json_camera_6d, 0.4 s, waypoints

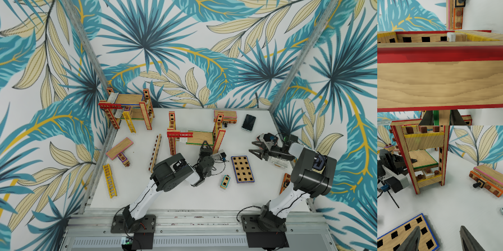R 359 120 907, -82 -15 55, 49 -68 54, 53. L 96 105 945, 5 -76 65, -7 65 76, 16. Camera 896, 2 -62 -78
{"right": {"position": [0.359, 0.120, 0.907], "rotation": [-0.291, -0.717, -0.633, 0.494, -0.679, 0.543], "gripper": 0.053}, "left": {"position": [0.096, 0.105, 0.945], "rotation": [0.997, 0.078, 0.019, -0.065, 0.649, 0.758], "gripper": 0.016}}

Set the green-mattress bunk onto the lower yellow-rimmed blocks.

{"right": {"position": [0.359, 0.120, 0.907], "rotation": [-0.292, -0.718, -0.632, 0.494, -0.679, 0.543], "gripper": 0.053}, "left": {"position": [0.082, 0.093, 0.936], "rotation": [1.000, 0.020, 0.023, -0.030, 0.632, 0.774], "gripper": 0.000}}
